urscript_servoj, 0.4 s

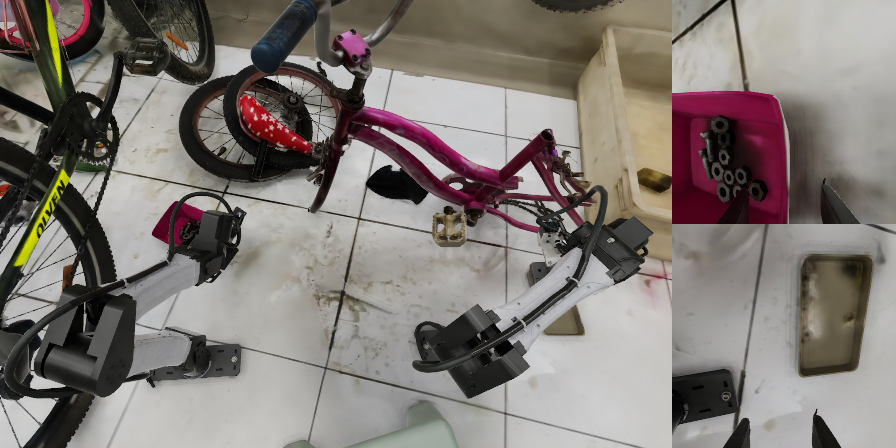R joints -61 55 57 -79 1 -57, 76 -455 169, 10 -21 -97, -8 -98 20, 32. L joints -19 75 27 -10 -25 23, 290 287 41, 59 25 -76, -39 -74 -54, 39. Camera -126 -6 877, 47 -3 -88, -6 -100 0
servoj([-1.0699, 0.9576, 0.9976, -1.3849, 0.0198, -0.9986]) # right
rq_move(165) # right
servoj([-0.3297, 1.3169, 0.4745, -0.1728, -0.4382, 0.4080]) # left
rq_move(147) # left

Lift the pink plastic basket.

servoj([-1.2612, 1.0834, 0.6932, -0.9982, -0.0118, -1.2078]) # right
rq_move(163) # right
servoj([-0.3297, 1.3238, 0.4744, -0.1727, -0.4383, 0.4013]) # left
